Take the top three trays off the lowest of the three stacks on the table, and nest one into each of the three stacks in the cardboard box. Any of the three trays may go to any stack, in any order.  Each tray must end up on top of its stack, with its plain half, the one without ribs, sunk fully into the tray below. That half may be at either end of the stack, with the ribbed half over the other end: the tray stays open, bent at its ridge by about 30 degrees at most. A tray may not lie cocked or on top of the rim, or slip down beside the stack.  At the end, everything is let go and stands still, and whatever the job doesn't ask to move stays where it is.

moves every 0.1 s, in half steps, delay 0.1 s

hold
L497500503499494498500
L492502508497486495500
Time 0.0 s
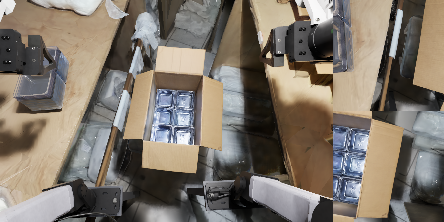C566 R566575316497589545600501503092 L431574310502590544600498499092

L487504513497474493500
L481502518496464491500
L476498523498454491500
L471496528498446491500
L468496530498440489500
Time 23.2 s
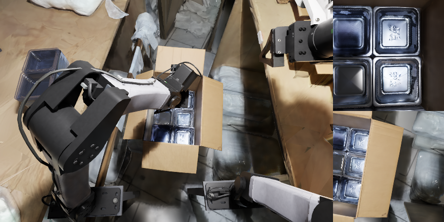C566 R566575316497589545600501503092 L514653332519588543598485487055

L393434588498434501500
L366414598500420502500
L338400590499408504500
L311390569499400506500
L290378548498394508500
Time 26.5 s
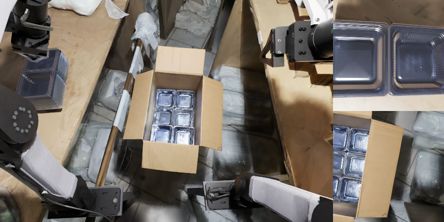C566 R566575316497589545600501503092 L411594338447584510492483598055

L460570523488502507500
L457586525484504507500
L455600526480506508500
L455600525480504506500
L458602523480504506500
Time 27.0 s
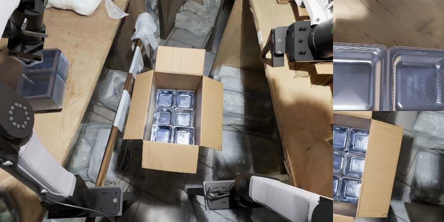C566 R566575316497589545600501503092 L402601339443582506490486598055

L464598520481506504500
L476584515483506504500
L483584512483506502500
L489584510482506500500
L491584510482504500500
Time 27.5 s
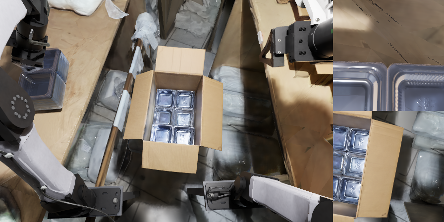C566 R566575316497589545600501503092 L397609341441581502490491599055

L494576507482504498500
L495574503484504498500
L498568501484504498500
L498570501484504498500
L498572501482504498500
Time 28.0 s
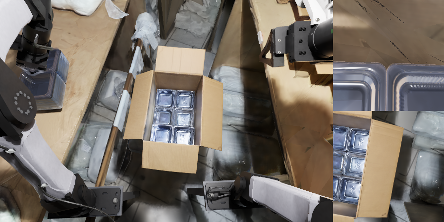C566 R566575316497589545600501503092 L396614341441581499490494599055

L498574501482504498500
L498574500482504498500
L499568498484504498500
L499562498484504498500
L499558498486504499500
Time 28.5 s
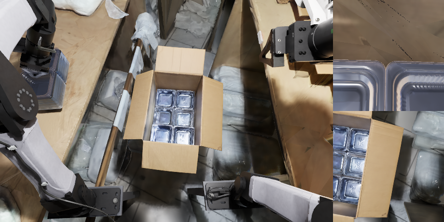C566 R566575316497589545600501503092 L396618341441581497490496599055

L498554500486504497500
L498554500486504497500
L500554498486504497500
L500548498488502497500
L502530499492502498500
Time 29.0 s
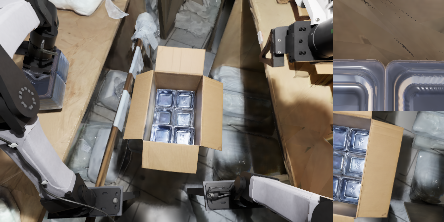C566 R566575316497589545600501503092 L395622341442581494491501600055

L501508502
hold
hold
hold
L502498500500500500460
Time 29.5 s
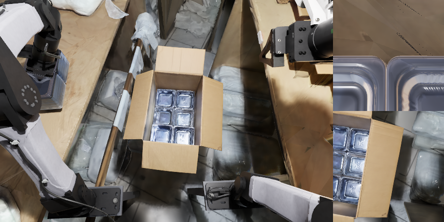C566 R566575316497589545600501503092 L395625341442581493492503600055

L502498500502500500460
L502500500500500500463
L505506497499498498472
L505506497500498498472
L505506497499498498472
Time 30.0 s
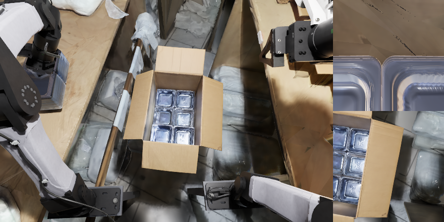C566 R566575316497589545600501503092 L395624342441580494492502600028

L505506497
L505506497
L505506497
L503506497
L503506497
L503506497
L505504497
L503504497
L503506497
L503504497
L502504499
L502488500504500499490
L501472502508500500490
L503444505516500502490
L503416507526500504490
L503380507536502506490
L503344507545502508490
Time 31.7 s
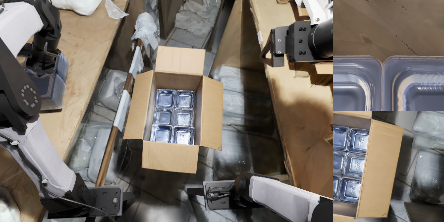C566 R566575316497589545600501503092 L395623341442581494491501600028

L496354507540504511490
L512350511540510513490
L527350518542514516490
L556346525542522514490
L547362525538520513490
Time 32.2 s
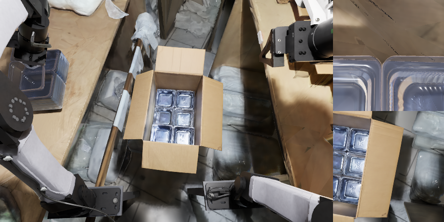C566 R566575316497589545600501503092 L399608342441581507492486599028

L556362525538522513490
L531390515530514511490
L516408510526510512490
L504414507524508512490
L495418505524506512490
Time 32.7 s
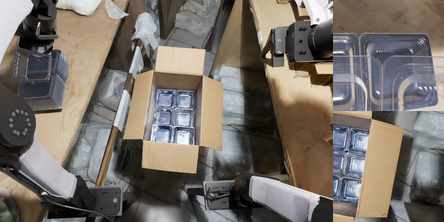C566 R566575316497589545600501503092 L408600345442579519501478597028

L495418505524506512490
L495418505524506512490
L495424505522504511490
L494442507516504510490
L494464509510502509490
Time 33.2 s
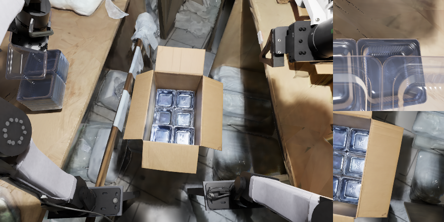C566 R566575316497589545600501503092 L408593344441577524502471596028

L496486509505502505490
L497496505
hold
hold
hold
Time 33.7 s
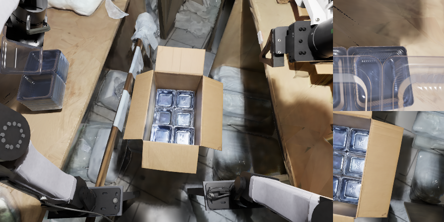C566 R566575316497589545600501503092 L407589345439574528504468595028

hold
L507506506498502500490
L527520518498512500490
L556538540494526501490
L593566561490542500490
L627598571484558500490
L657628575479570501490
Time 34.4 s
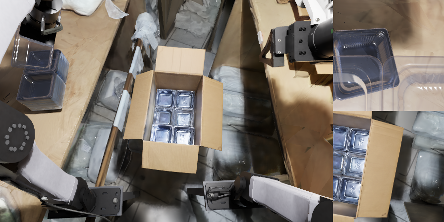C566 R566575316497589545600501503092 L417591351442572537518468593028

L686650576477582503490
L710664567476592505490
L652628545481568502490
L662626529485572503490
L678628513487578505490
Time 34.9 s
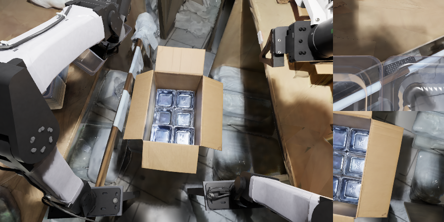C566 R566575316497589545600501503092 L452611360461575554563479575028

L712652490486592509490
L668626486487572505490
L659622471488572506490
L649612461492572506490
L662624439491580510490
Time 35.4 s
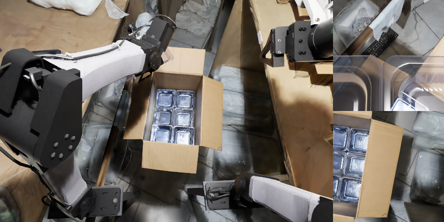C566 R566575316497589545600501503092 L485628357484575564591487539028

L668630420489582510490
L639616422492572508490
L598590439495556505490
L561568459496538501490
L532554477494524499490
